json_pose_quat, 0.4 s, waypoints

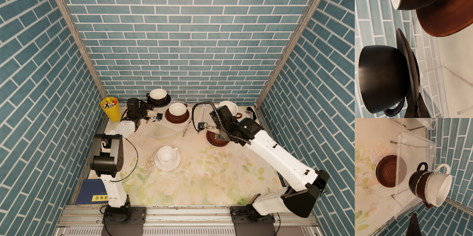R 326 -159 290, 71 -11 -70, 69 -10 72, 0. L 552 202 198, 82 -45 -35, -31 17 -94, 3. Camera -132 57 892, 65 -1 -76, -1 -100 0
{"right": {"position": [0.326, -0.159, 0.290], "rotation": [0.295, 0.698, 0.601, 0.252], "gripper": 0.000}, "left": {"position": [0.552, 0.202, 0.198], "rotation": [0.293, -0.418, 0.708, -0.488], "gripper": 0.003}}

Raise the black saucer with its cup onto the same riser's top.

{"right": {"position": [0.326, -0.159, 0.291], "rotation": [0.294, 0.697, 0.602, 0.253]}, "left": {"position": [0.555, 0.206, 0.175], "rotation": [0.307, -0.433, 0.719, -0.448], "gripper": 0.000}}
